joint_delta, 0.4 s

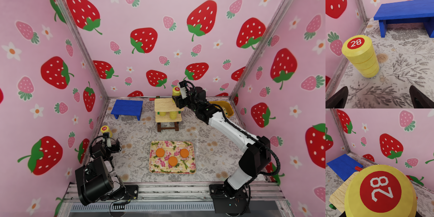R joints 32 97 88 -10 0 -1, 452 -26 331, 81 50 -32, 53 -85 2, 56. L joints 32 77 7 44 19 19, 290 421 69, 90 17 -41, 12 -98 -15, 94. Camera -116 63 893, 64 0 -77, -1 -100 0

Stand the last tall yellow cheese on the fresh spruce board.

R500500500500500500489 L556547533541578458501
